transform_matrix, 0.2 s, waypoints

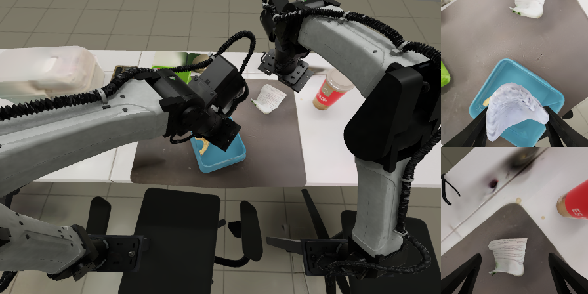R 491 -185 90, 29 -27 -92, -64 -77 2, 93. L 299 13 107, 33 -24 -92, -58 -82 1, 70. Camera 59 8 546, 40 0 -92, 2 -100 1
right matrix: 0.709 -0.644 0.288 0.491 -0.586 -0.765 -0.268 -0.185 0.393 0.021 -0.919 0.090; gripper: 0.093
left matrix: 0.750 -0.575 0.327 0.299 -0.524 -0.818 -0.236 0.013 0.403 0.006 -0.915 0.107; gripper: 0.070

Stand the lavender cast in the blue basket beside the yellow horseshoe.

right gripper: 0.094
left matrix: 0.753 -0.582 0.307 0.303 -0.541 -0.813 -0.216 0.013 0.375 -0.004 -0.927 0.081; gripper: 0.065
